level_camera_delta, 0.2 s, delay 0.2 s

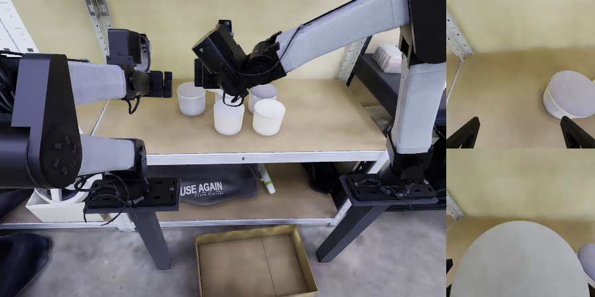R -7 313 593, -21 36 91, 98 9 19, 89. L -192 364 598, 2 53 85, 100 0 -2, 94. Camera 970, 2 72 69, 100 -3 0

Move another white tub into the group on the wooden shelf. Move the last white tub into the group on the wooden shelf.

R462521475499499488483 L462492502485488500501
